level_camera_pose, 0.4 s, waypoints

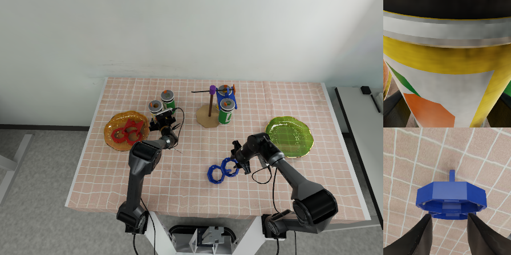R 179 891 320, -23 97 0, 28 6 -96, 33. L -190 986 616, -35 43 83, 91 -4 40, 67. Camera 1034, -1 87 49, 100 1 0
R545723330477597500528506404033 L452746404465543583591496540067

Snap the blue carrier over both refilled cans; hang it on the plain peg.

R545723330477597500528507404034 L454748404465542584592499539026
